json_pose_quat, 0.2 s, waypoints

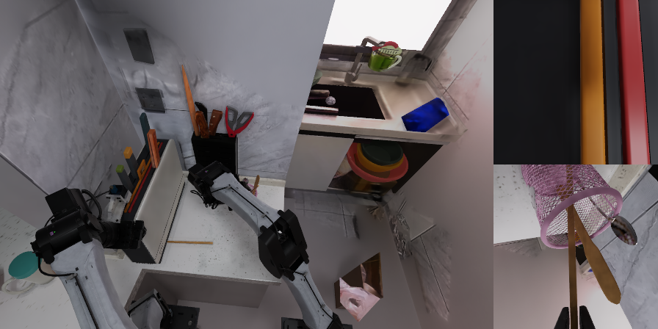R 376 10 168, 51 -53 -68, 86 34 38, 10. L 176 322 233, 45 0 -89, 3 -100 1, 80. Camera -50 -3 851, 62 3 -78, 9 -100 3
{"right": {"position": [0.376, 0.010, 0.168], "rotation": [0.398, 0.572, 0.715, -0.055], "gripper": 0.010}, "left": {"position": [0.176, 0.322, 0.233], "rotation": [0.002, 0.973, 0.018, 0.231], "gripper": 0.080}}

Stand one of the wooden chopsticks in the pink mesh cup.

{"right": {"position": [0.375, 0.009, 0.159], "rotation": [0.390, 0.565, 0.723, -0.077], "gripper": 0.028}, "left": {"position": [0.192, 0.324, 0.258], "rotation": [-0.012, 0.956, 0.001, 0.292], "gripper": 0.039}}
